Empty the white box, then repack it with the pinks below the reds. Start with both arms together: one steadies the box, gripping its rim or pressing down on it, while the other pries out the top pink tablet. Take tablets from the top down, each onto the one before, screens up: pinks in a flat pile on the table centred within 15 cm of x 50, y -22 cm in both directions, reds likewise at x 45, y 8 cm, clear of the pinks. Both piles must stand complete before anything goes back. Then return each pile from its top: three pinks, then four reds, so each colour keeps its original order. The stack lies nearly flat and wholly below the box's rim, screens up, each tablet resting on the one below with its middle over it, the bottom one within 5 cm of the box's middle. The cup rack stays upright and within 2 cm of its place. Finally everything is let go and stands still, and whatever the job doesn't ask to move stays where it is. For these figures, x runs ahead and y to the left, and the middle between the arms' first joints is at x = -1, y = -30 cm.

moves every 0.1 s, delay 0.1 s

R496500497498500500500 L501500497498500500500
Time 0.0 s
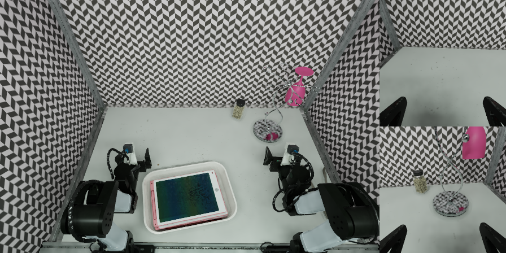C551 R592688377503508600600502497092 L440692377497516599600498503092

R491500495496499500500 L501500493496499500500
R479500489491498500500 L503498485492499500495
R472501483486498501500 L504498477488498500495
R467506479480498500500 L505503471482497500492
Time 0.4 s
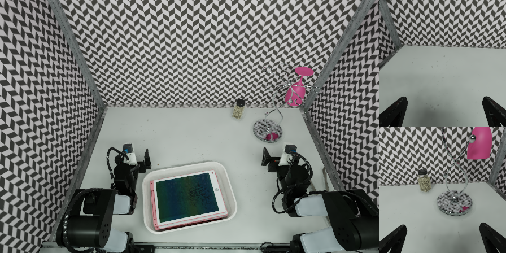C551 R587686375499511599600502501092 L441690375496519598600499504089

R468513478476499500500 L505513468477496500494
R476519482476501499500 L502522472475496500500
R477524480474502498500 L501523472474495500494
R477524478473502498500 L501519470474495500494
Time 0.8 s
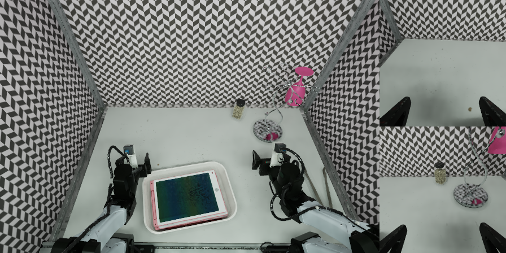C551 R574683369492525597600503508092 L444687366495531595600499505081

R479516479477502498500 L501513472478496500500
R478510478478502498500 L500509470479495500494
R477510476478502498500 L500510468477494500495
R479508478480502498500 L501508471480495500500
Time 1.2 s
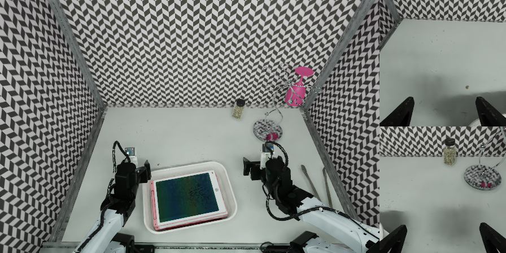C551 R563687363489545589599503511092 L445689359493549587600501507073

R479509478480502497500 L500505469480494500494
R478511477478502496500 L498505467480493500494
R479509478481502496500 L499503470482494500500
R477506477481502497500 L498501468482494499494
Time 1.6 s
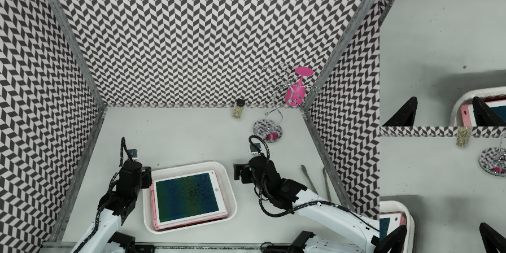C551 R552688357486561578599504514092 L448690351492564576600502509066

R477507476480502496500 L498501466481493500495
R479505479482502496500 L499500469483494500500
R477505477481501496500 L499500468483493500494
R475506474480500496500 L497501465481493500494
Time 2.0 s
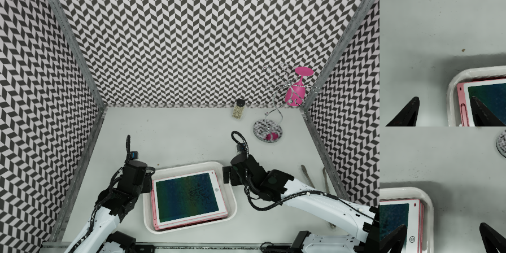C551 R542688352487574566599504516092 L449689343491575565599502511060

R476505475481499497500 L497501468483493500500
R474506474480498497500 L498500467482493500495
R476507473479499496500 L499500467482493499495
R476506475481499496500 L500500469483494499500
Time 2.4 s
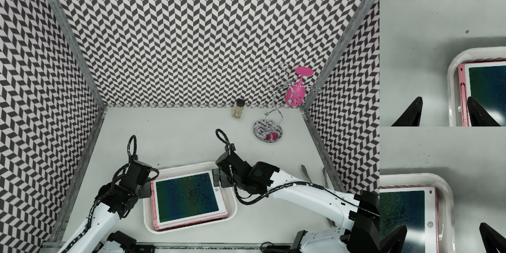C551 R532689346487584552598505518092 L450689335489585552599504515052

R480509477481499495500 L500503472482494499500
R487510479481499495500 L500505475482495499500
R490511482482499495500 L500506478483496499500
R494509483485499496500 L500504482487497499500
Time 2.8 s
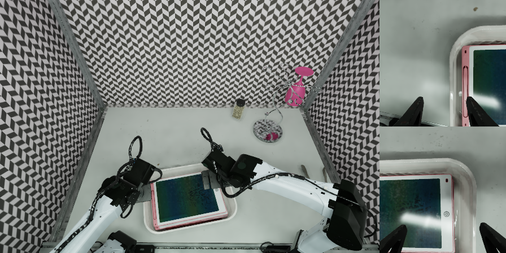C551 R524691342488592538598505519092 L451691328487592536598506518051

R497509485487499496500 L500504486489497499500
R499509488488500496500 L500503490490498500500
R499509491488500496500 L500504492490498500500
R500510492489500496500 L499504493490497500500
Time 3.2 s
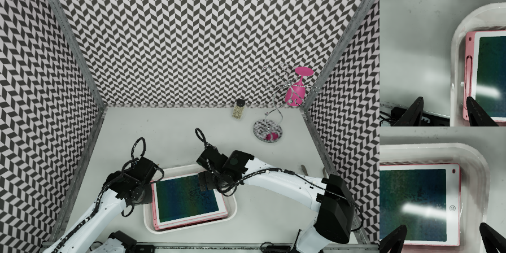C551 R521694339489596527598505520092 L451694325487596525598509518051

R502507493491500497500 L499502494493498500500
R504506495492500497500 L499501495494498499500
R504506496492500497500 L499501496493498500500
R504505497493500497500 L499501496494498500500
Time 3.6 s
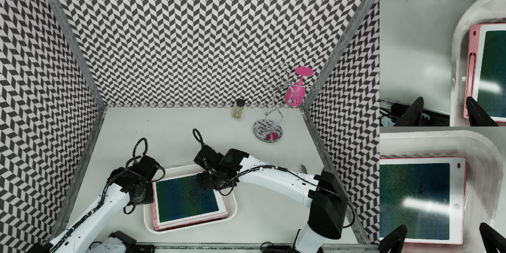C551 R520696338490597520598506520092 L451696325486597518598511519051

R504503496495500497500 L499499496496499500500
R504501496496499497500 L499496496
R504499497497499498500 L498495496
R503499497497499498500 L498496496
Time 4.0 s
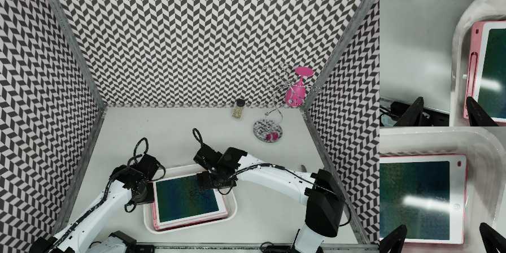C551 R520697338491598517598506519092 L451697325486598515598511519051

R504500497497499498500 L498495497
R504500497498499497500 L498495497
R504500498498499497500 L498495497
R504500498498499497500 L498496496
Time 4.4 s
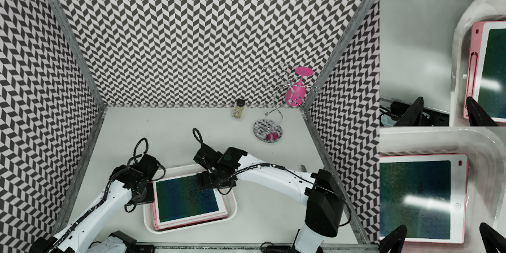C551 R520697338490598517598506519092 L451697325486598515598511519051

R504500498498499497500 L498495496
R504500498498499497500 L499496497
R504500498498499497500 L499496497
R504500498 L499496497
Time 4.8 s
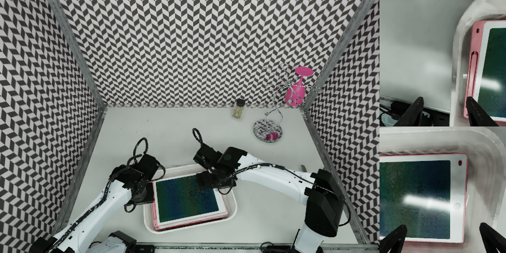C551 R520697338491598516598506520092 L451697324486598515597511519051

R504501498 L499497497
R503501499 L499496497
L499496498
L499496498
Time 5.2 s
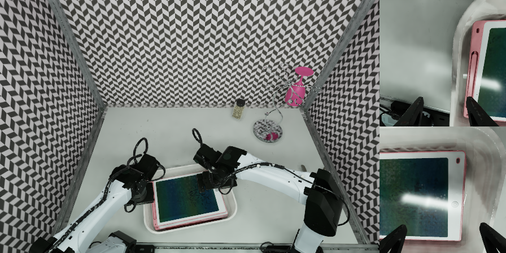C551 R521697338493599515598504520092 L451697324486598515597511519051

L499497498
L499497497
L499497497
L499497497
L499497497
L499497497
L499497498
L499498499
hold
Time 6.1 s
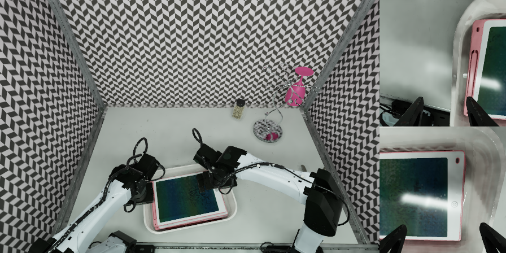C551 R521697338493599515598504520092 L451696324486598514597511519051

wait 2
R501503501 L501502501
R502506502 L502504502
R505515502500501500500 L505511505
R508523502 L507517507500501500500
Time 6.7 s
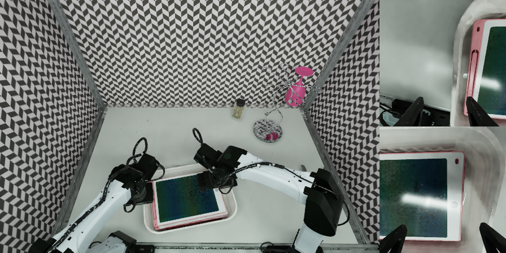C551 R521698338493599515598504520092 L451696324486598514597511519051

R508531502499501501500 L507525508
R505533503500501504500 L505531506499501499500
R500530503500500506500 L503532504
R496526502501499507500 L503531502
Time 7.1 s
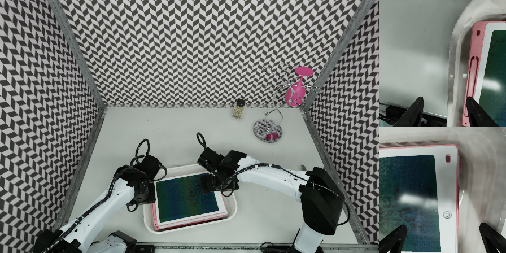C551 R524707338492599513598506518092 L452702325486598513597511519051

R499520502500500505500 L503529501500501499495
R502518501500500504500 L503527501499501500495
R505515500 L504522501498501504500
R507513498499501500500 L505518501498501508500
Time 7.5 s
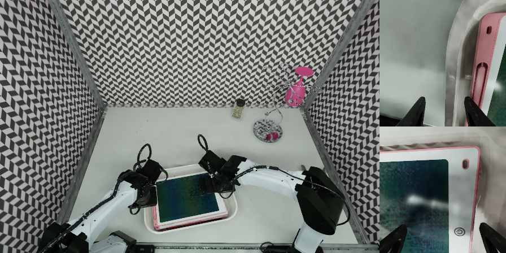C551 R521711339483597514597515519092 L453709325486598512597511519046

R509511498 L504512502498501514500
R511510497499501497500 L503507503499500518500
R510509497499501497500 L501501505500498517495
R510509496498501497500 L503499506502497514495
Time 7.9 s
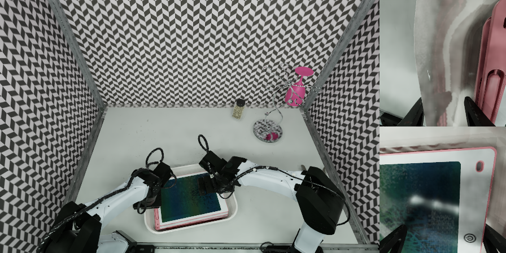C551 R520712340481597514597517519092 L454712325472596508595526515045

R506508496498501499500 L504501506503497508494
R503506496498500500500 L505501506503498505494
R499505496498500502500 L506503506503498502494
R496503496499500503500 L506503506503498501494
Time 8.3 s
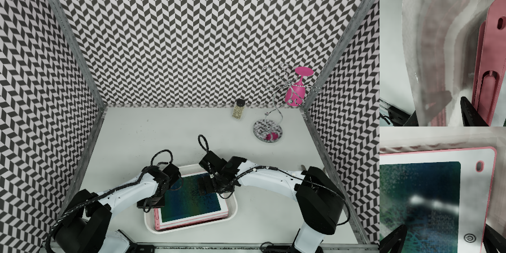C551 R520712340480597514597517519092 L454712325464593506592535515036

R494502497499499504500 L507504505503499500494
R494502497499499504500 L508504505502500499494
R492501497499499505500 L509505505502501499495
R489499497500499506500 L510506505501501499495
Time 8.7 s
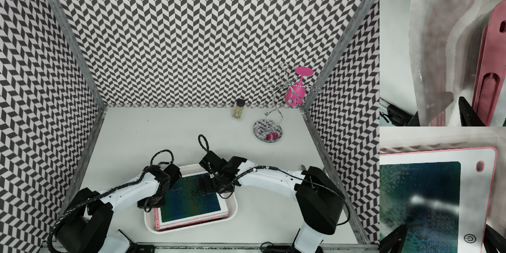C551 R520712340480597514597517519092 L454712325463593506592536518033

R487499497500498507500 L511507505501501498507
R487498497500498507500 L511507504
R486497497500498507500 L510508503
R486498497500498507500 L510508503
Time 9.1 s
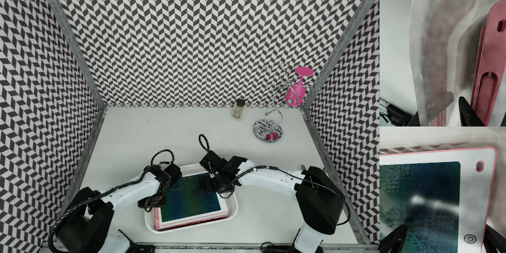C551 R520712340479597514597518519092 L455712325463593506592536518032

R486497497500498507500 L510508503
R486497497500498507500 L510508503
R486497497500498507500 L510508503
R486497497500498507500 L510508503
R486498497500498507500 L510508503
R486498497500498507500 L510508503
R487497498500498507500 L510508503
R487497497500498507500 L510508503
R485494497500498509500 L510508503
R483491497499498511500 L510508503
